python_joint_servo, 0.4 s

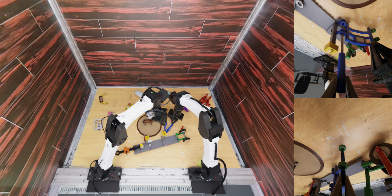R joints 23 119 96 -77 -12 50, 313 -139 90, -24 12 -96, -48 -88 1, 7. L joints -45 122 122 -81 29 -107, 252 -58 194, -25 -42 -87, 87 -50 -1, 13. Camera -114 51 911, 62 0 -78, 0 -100 0
right.servo_j([0.398, 2.074, 1.673, -1.350, -0.204, 0.868])
right.gripper.move(0.007)
left.servo_j([-0.784, 2.132, 2.129, -1.417, 0.498, -1.874])
left.gripper.move(0.013)

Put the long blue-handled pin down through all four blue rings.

right.gripper.move(0.000)
left.servo_j([-0.782, 2.119, 2.099, -1.395, 0.500, -1.872])
left.gripper.move(0.000)
